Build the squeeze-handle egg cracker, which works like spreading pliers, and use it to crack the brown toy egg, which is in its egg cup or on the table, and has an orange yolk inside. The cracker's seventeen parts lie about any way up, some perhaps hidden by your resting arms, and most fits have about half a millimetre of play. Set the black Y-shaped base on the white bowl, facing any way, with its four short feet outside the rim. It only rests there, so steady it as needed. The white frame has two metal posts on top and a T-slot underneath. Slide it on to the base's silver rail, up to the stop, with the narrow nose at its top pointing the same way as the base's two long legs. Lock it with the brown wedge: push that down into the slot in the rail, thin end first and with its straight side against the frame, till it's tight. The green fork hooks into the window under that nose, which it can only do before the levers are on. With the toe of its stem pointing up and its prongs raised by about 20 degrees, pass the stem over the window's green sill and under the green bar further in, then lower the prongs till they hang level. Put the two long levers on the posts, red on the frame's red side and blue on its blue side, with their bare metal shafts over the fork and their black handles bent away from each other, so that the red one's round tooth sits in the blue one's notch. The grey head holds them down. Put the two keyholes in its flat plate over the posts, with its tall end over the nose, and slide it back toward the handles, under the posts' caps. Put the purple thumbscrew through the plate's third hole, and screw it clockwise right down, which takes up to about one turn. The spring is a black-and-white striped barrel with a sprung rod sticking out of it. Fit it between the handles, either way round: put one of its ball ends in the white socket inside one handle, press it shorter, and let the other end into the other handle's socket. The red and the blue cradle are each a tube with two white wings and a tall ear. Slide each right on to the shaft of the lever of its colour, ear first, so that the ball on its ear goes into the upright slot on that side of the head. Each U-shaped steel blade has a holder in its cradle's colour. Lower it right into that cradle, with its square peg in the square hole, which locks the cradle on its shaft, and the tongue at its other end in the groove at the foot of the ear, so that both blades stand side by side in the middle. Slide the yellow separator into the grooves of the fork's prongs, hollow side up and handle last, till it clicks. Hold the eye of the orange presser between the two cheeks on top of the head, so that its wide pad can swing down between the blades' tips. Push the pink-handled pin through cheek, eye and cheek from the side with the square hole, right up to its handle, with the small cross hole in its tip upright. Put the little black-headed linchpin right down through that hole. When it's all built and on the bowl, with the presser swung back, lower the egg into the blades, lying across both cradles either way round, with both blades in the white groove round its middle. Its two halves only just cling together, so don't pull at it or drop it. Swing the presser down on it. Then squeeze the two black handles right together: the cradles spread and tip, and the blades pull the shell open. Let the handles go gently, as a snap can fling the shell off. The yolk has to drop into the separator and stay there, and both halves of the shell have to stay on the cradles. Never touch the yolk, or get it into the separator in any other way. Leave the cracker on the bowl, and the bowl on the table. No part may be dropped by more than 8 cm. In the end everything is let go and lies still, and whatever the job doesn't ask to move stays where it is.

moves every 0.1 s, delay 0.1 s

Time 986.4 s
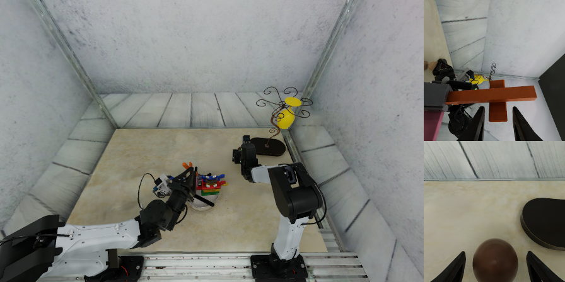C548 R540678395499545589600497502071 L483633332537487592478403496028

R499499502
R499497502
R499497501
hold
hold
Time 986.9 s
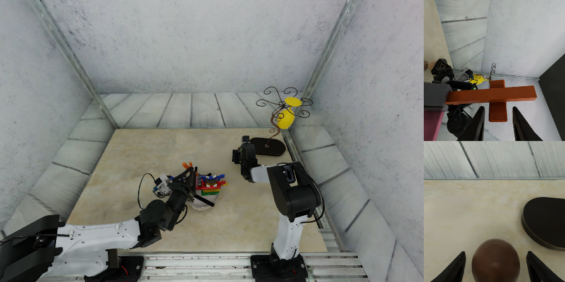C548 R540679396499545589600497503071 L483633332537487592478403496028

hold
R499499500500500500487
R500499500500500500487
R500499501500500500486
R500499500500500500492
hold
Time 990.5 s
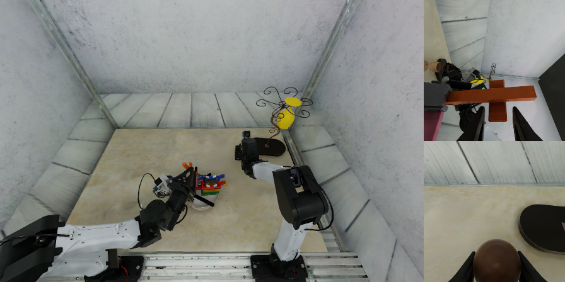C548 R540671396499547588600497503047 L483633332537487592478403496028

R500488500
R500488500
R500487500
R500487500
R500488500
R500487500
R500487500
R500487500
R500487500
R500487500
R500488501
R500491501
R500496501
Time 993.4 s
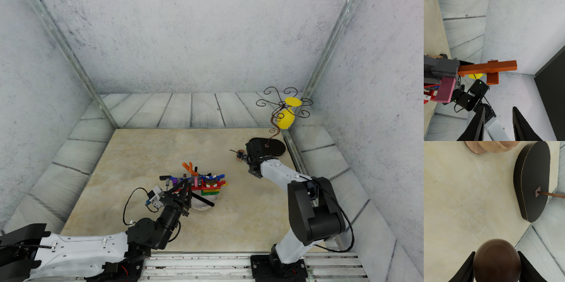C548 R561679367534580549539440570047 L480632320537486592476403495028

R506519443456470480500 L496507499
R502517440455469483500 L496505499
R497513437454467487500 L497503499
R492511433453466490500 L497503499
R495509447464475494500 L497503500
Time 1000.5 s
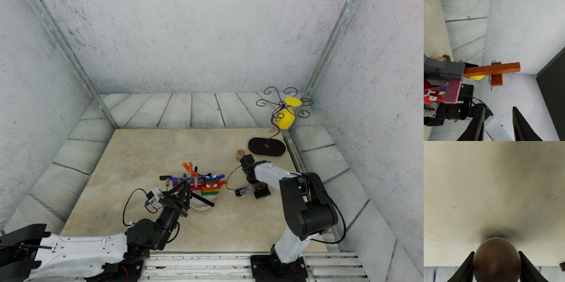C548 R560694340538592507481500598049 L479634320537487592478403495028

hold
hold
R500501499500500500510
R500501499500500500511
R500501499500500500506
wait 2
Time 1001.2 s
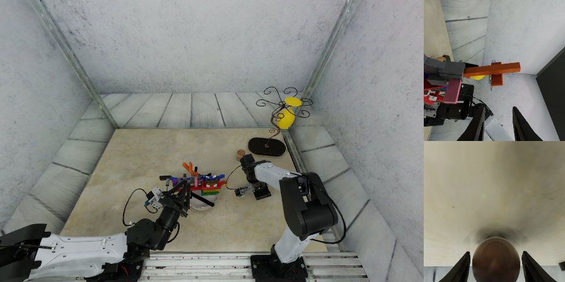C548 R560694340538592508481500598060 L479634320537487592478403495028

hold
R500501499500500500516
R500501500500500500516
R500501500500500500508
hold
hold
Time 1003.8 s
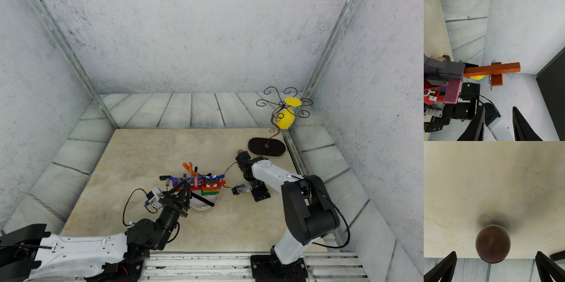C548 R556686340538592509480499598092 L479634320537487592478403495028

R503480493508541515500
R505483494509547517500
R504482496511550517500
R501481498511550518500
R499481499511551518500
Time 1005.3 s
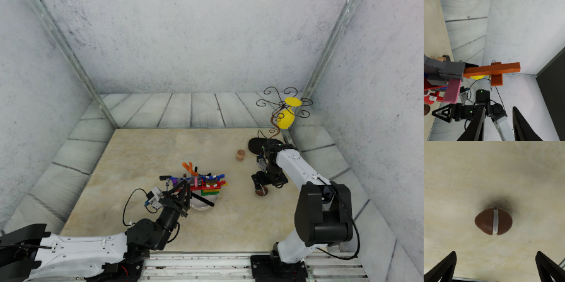C548 R560677340501600501597499525092 L479634320537487592478403495028

R498495505504504503500
R498495504503503503500
R499495504503502503500
R499495504503502502500
R499495504503502502500
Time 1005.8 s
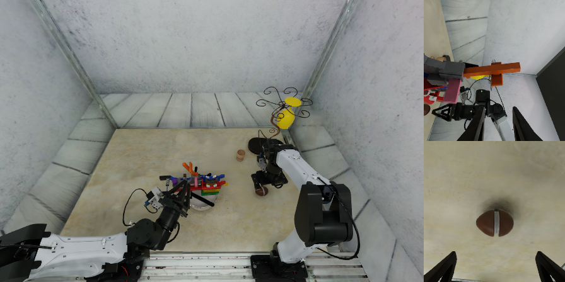C548 R560677340500600502597500523092 L479634320537487592478403495028

R499495504503502502500
R499495504503502502500
R499495504503502502500
R499495504503502502500
R500495504503502502500
R500495504503501501500
R500496503
R500496503
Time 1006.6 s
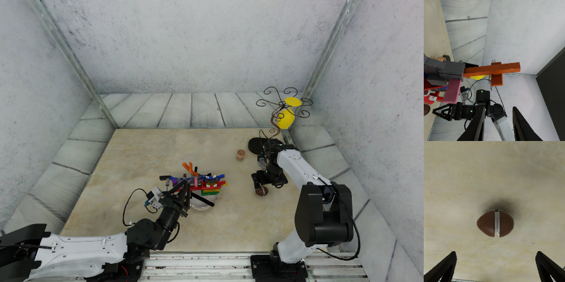C548 R560677341498600502598501521092 L479634320537487592478403495028

R500496502
R500496502
R500496502
R500497502
R500497502
R500497502
R500497502
R500497502
R500497502
R500497501
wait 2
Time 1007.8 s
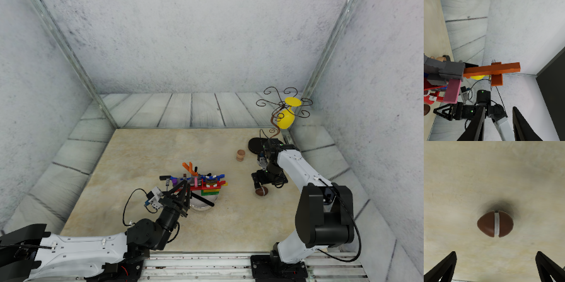C548 R559676341498600504598501521092 L479634320537487592478403495028

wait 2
R500513503501502501500
R500524504501504501500
R500525503500504501500
R500527502
R500528504
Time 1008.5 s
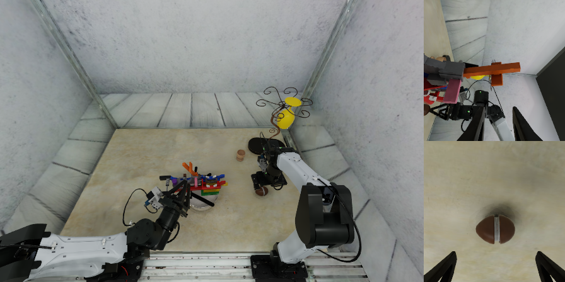C548 R560680342498600506598501519092 L479634320537487592478403495028

R500527501
R500526500
R500523500
R500522500
R500522499
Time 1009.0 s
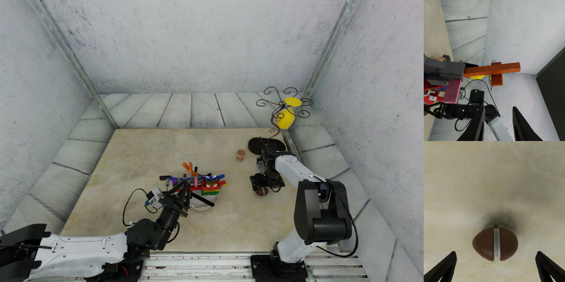C548 R559686343497600507598501518092 L479634320537487592478403495028

R500519498
R500519497497500500500
R500519497497500500500
R500520497497500500500
R500518496496500500500
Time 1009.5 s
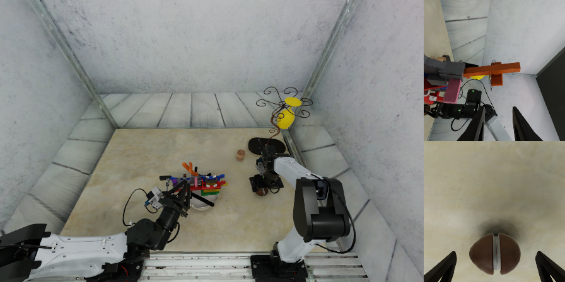C548 R560689343497600508598501518092 L479634320537487592478403495028

R500515496496500500500
R500513496496500500500
R500512496497500500500
R500511495496500500500
R500511495496500500500
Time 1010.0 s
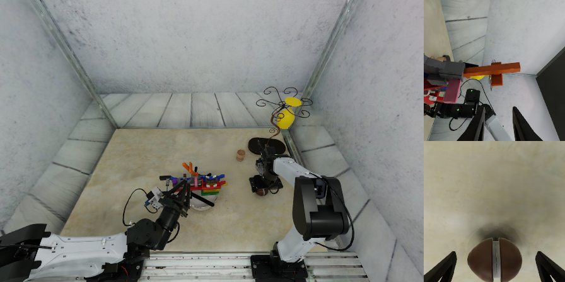C548 R560691344497600508598501518092 L479634320537487592478403495028

R500511494496500500500
R500511494496500500500
R500511494496500500500
R500511494496500500500
R500511494496500500500
R500510495496500500500
R500506497
R500502499
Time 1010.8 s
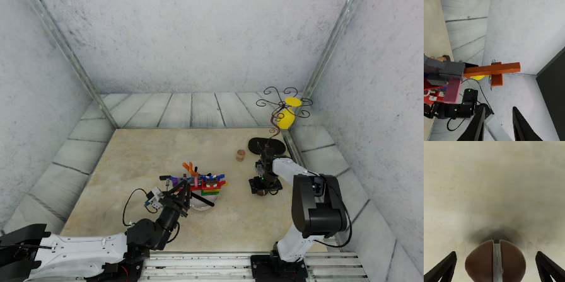C548 R560693343497600505598502518092 L479634320537487592478403495028

hold
hold
R500500500500500500486
R500500500500500500486
R500500500500500500484
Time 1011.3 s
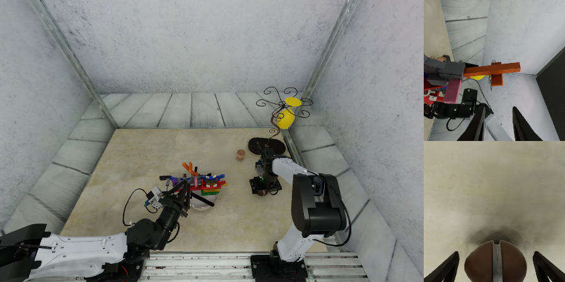C548 R560694342497600505598502518082 L479634320537487592478403495028

R500500500500500500491
hold
hold
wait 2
R500500500500500500495
R500500500500500500495
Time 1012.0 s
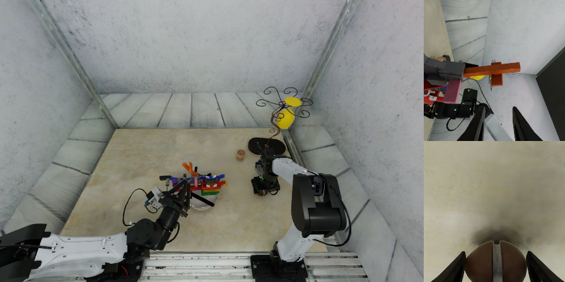C548 R560694342497600505598502518069 L479634320537487592478403495028

hold
hold
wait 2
R500500500500500500495
R500500500500500500495
hold
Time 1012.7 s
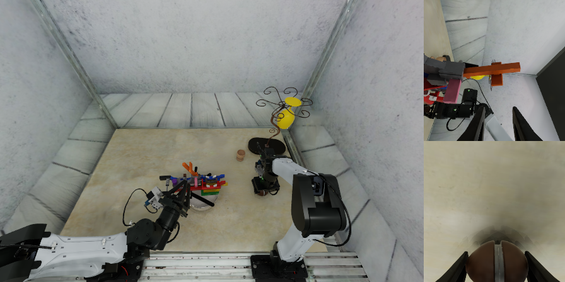C548 R559694342497600505598502518064 L479634320537487592478403495028

hold
hold
R500500500500500499507
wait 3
R501499500
R501497500
R501496500
R501494500
R501490499
R501486500
R501483500
R500479502
R500480504
R501482504
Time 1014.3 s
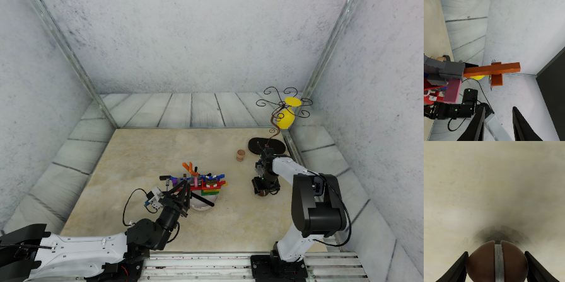C548 R559692342497600503598502518064 L479634320537487592478403495028

R501485504
R501487503
R500487504503500500500
R501487505503500499500
R500487505503500499500
R500487505503500499500
R501487505504500499500
R501487505504500499500
R501487505504500499500
R501487505503500499500
R501487505503500499500
R501488505503500499500
R500487505504500499500
R500488505503500499500
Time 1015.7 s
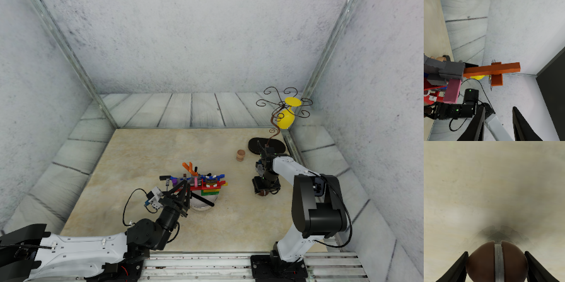C548 R559691341497600502598503517064 L479634320537487592478403495028

R501488505504500499500
R501488505503500499500
R501488505503500499500
R501488505503500499500
R501487505504500500500
R501487505503500499500
R500489505503499499500
R500491504
R501492503
R501492503
R498477504
R495462505
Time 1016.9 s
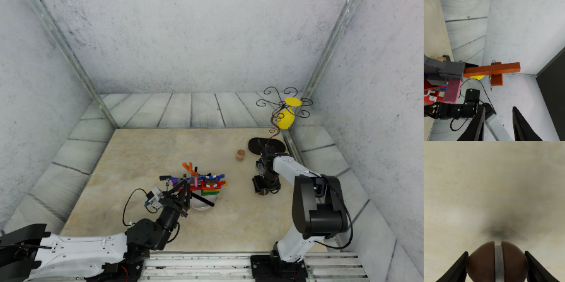C548 R559690342497600503599502517064 L479634320537487592478403495028

R480446512506488505500
R466438514508477509500
R448437511509465514500
R438438507509458516500
R431442499509454518500
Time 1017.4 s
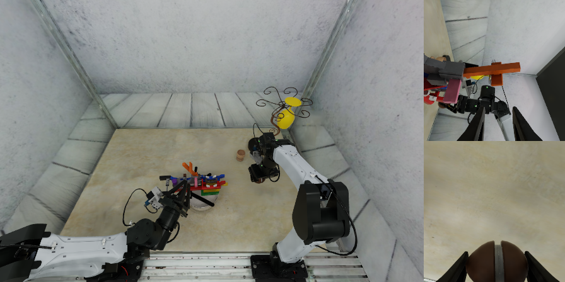C548 R549671349488599511593507537064 L479634320537487592478403495028

R429443494511452519500
R429448488512451519500
R429452484513451519500
R430456480515451520500
R430459478517451521500
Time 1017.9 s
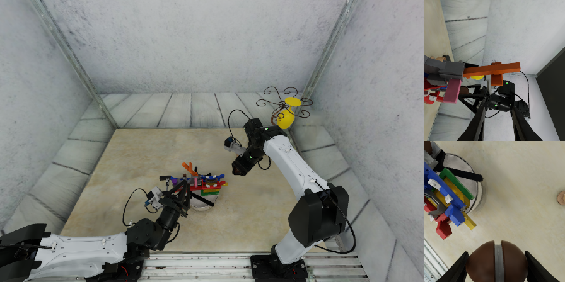C548 R523651348461592511555513583064 L479634320537487592478403495028

R434465475518451522500
R436467474520452523500
R448480479517462520500
R459490484515471518500
R474494491511482513500
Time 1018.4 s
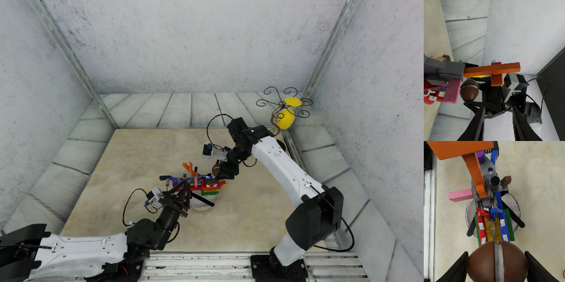C548 R501644339440580498503505600064 L479634320537487592478403495028

R485494495508489509500
R489488499507494508500
R491489498505495507500
R492489497504496506500
R493490496503496505500
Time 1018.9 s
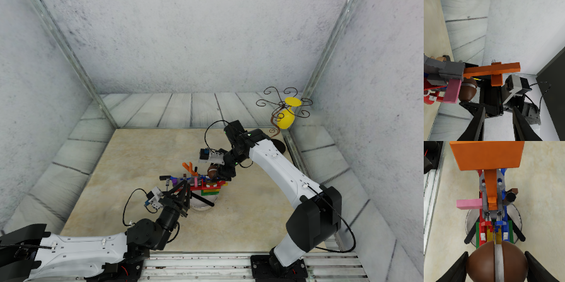C548 R497645338437577496493499600064 L479634320537487592478403495028

R493490496503496505500
R494490496503496505500
R494490496503497505500
R493490496503497505500
R493490496503497505500
R494490496503497505500
R494490496503497505500
R494490496503497505500
R494490496502497505500
R494490496502497505500
R494492496502497504500
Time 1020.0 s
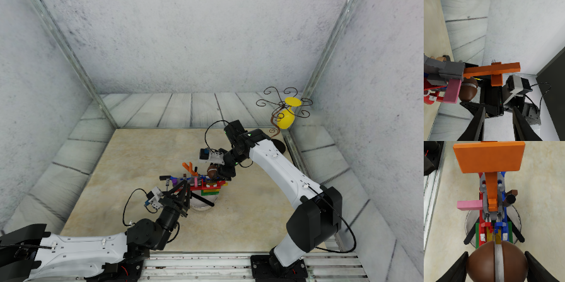C548 R497644338436577496493499600064 L479634320537487592478403495028

R495493497502497504500
R495493497502497504500
R495493497502497504500
R496493497502498503500
R496494497502498503500
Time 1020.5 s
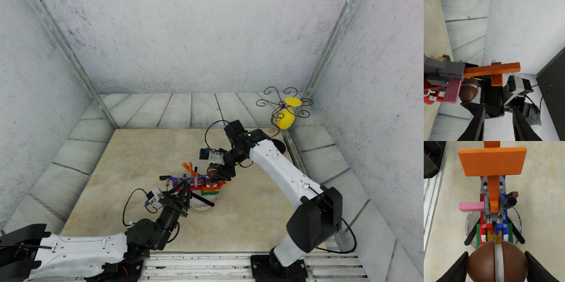C548 R497644338435576496492498600064 L479634320537487592478403495028

R496494497502498503500
R496494497502498503500
R496494497502498503500
R496494497502498503500
R496495498502498503500
R496496498501498502500
R497497498
R497497498
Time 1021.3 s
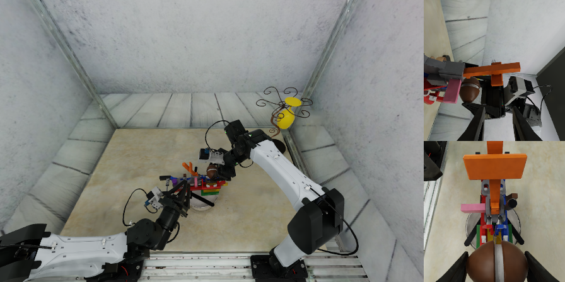C548 R496643337434575497492497600064 L479634320537487592478403495028

R497500499500498503500
R498503499499498504500
R498505500499499506500
R499505501499499506500
R499501501500499505500
R498496502502499504500
R498495502502499503500
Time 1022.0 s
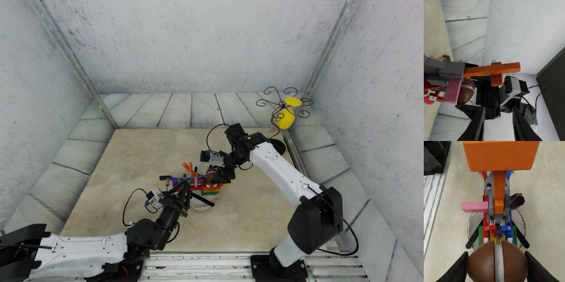C548 R496646337432573494491500600064 L479634320537487592478403495028

R499495501501499503500
R499496500
R499496500
R499496501
R499496501
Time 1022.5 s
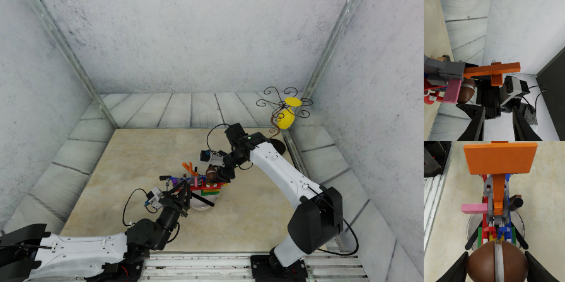C548 R496646337431573494490499600064 L479634320537487592478403495028

R500496501
R500496501
R500496501
R500496501
R500496501
R500497501
R499497500
R499498500
R499498500
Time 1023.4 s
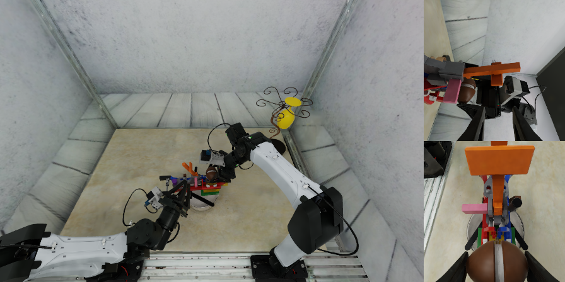C548 R496645337430572494490499599064 L479634320537487592478403495028

R499498500
R499498500
R499498500
R499498500
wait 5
R501504501
R501508501501501500500
R501510500
R501512500
